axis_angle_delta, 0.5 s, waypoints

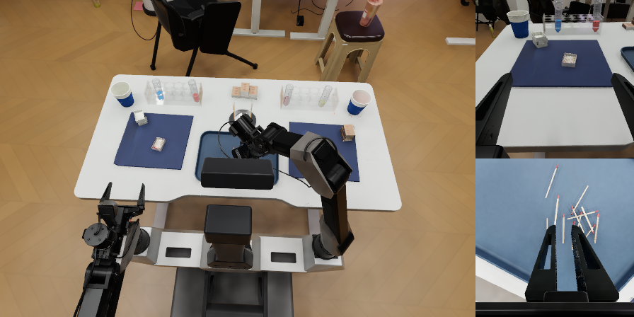R 291 -39 69, 36 22 -90, 49 -87 -1, 15. L 129 328 123, 100 -1 3, -1 -100 -3, 94. Camera -177 -21 909, 47 1 -88, 2 -100 1

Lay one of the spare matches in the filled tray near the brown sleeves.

right position: -2.0 0.6 -0.3; rotation: -0.53 0.85 -0.03 7.9; gripper: 1.5
left position: 0.0 0.0 0.0; rotation: -0.07 0.52 -0.85 0.1
